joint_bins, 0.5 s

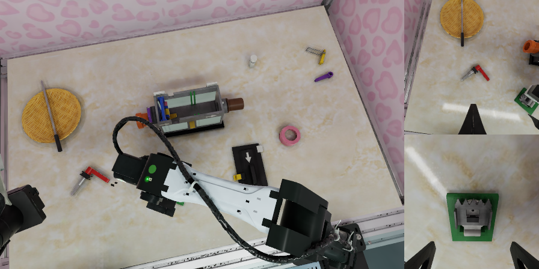R joints 59 129 106 -67 1 1, 226 67 54, 0 0 -100, 85 -53 0, 88. L joints 8 60 66 -64 5 -4, 254 323 240, 51 -1 -86, 16 -98 10, 0. Camera 156 3 767, 27 -6 -96, -21 -98 0

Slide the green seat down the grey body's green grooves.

128 131 119 140 128 128 241 128 128 128 128 128 128 0
